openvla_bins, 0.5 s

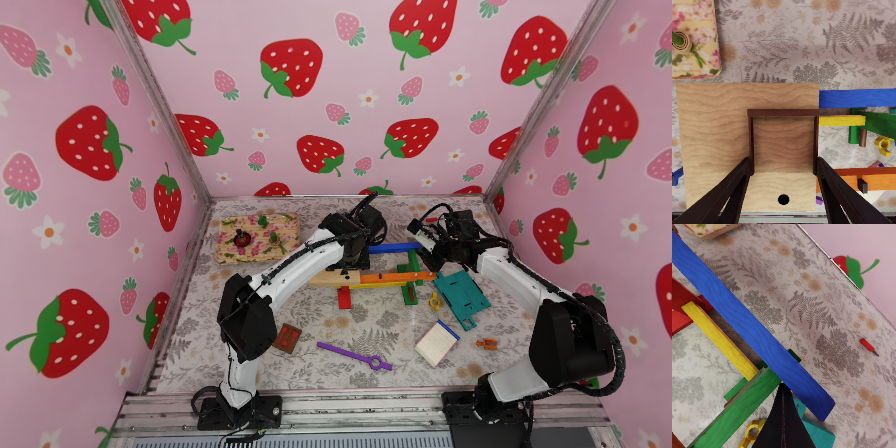R 253 86 895, -37 11 92, 64 -68 35, 0. L 30 107 827, 1 33 94, 100 -4 1, 68. Camera 893, 0 -63 -78

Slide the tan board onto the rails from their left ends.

129 129 128 128 130 128 0 128 128 128 128 128 128 72
